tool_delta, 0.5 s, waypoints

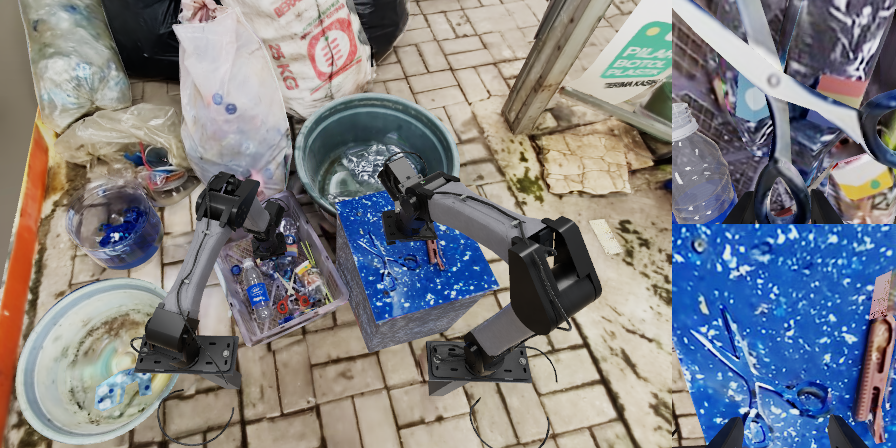R 137 823 426, -4 98 21, 99 1 13, 53. L -224 1212 557, 0 99 11, 97 -3 26, 34. Camera 908, -1 88 48, 100 2 0

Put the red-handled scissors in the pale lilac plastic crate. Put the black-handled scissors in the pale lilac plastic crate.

R492561507499507504500 L487499528504498499466
